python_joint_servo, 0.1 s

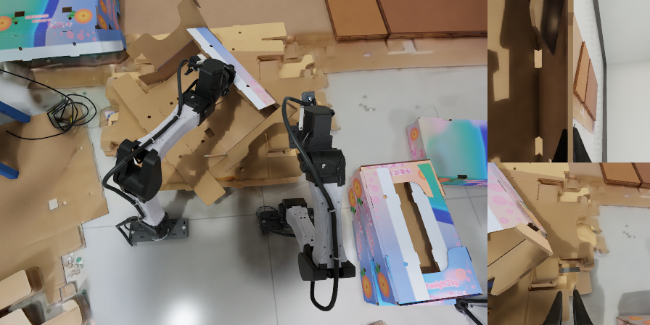R joints 0 48 72 -66 9 -4, 220 -256 318, 74 -15 -66, -6 -99 16, 9. L joints -33 103 83 -2 -6 -78, 473 -60 275, 84 -41 -36, 20 -38 91, 3. Camera -151 -29 1017, 36 -6 -93, -8 -100 3
right.servo_j([-0.005, 0.831, 1.254, -1.158, 0.156, -0.075])
right.gripper.move(0.009)
left.servo_j([-0.583, 1.792, 1.455, -0.037, -0.112, -1.365])
left.gripper.move(0.003)

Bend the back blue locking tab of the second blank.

right.servo_j([0.374, 0.726, 1.055, -1.145, 0.485, -0.092])
right.gripper.move(0.014)
left.servo_j([-0.635, 1.901, 1.573, -0.087, -0.455, -1.518])
left.gripper.move(0.000)
